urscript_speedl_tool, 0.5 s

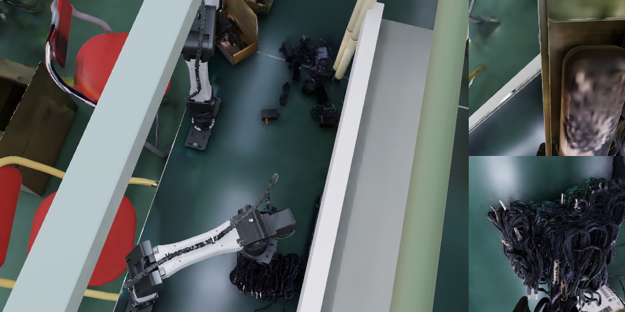R 62 1217 178, 12 98 -15, 91 -16 -38, 27. L -58 1349 939, 10 100 2, 82 -9 56, 3. Camera 1392, 0 94 35, 100 0 0

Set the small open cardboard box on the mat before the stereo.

speedl(in_tool([-0.007, -0.004, -0.019, -0.07, 0.05, 0.06]), a=5) # right
rq_move(255) # right
speedl(in_tool([0.001, 0.010, -0.059, 0.06, -0.01, 0.00]), a=5) # left
rq_move(251) # left
